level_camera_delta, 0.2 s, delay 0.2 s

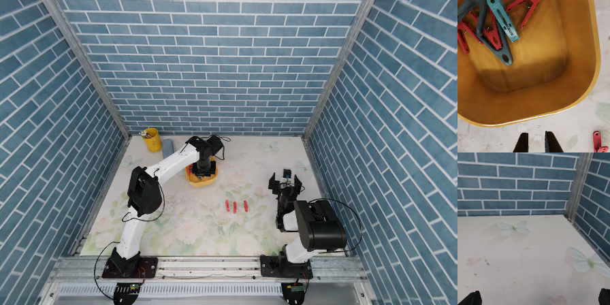R 275 751 485, 22 13 97, 97 -11 -20, 92. L -102 764 496, -3 99 14, 100 3 -1, 15. Camera 879, 1 77 64, 100 -1 0

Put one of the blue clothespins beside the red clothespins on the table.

R500500500 L438513563499521500500
